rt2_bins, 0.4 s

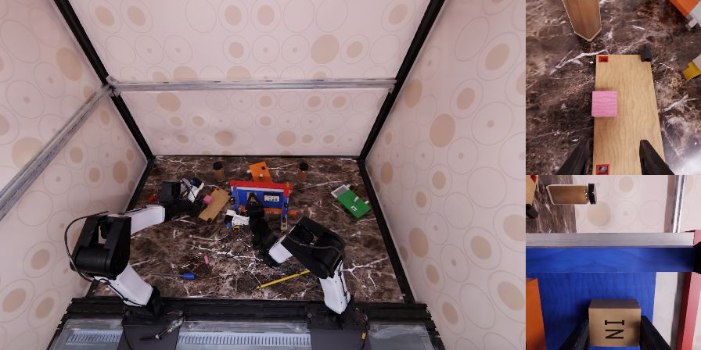R 369 -13 150, 98 19 1, 0 -2 100, 42. L 404 218 63, 59 -36 -72, -49 -87 4, 48. Camera -121 -72 885, 64 2 -77, 2 -100 -1

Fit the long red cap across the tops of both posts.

0 133 131 128 129 127 127 255 128 128 127 128 127 128 125
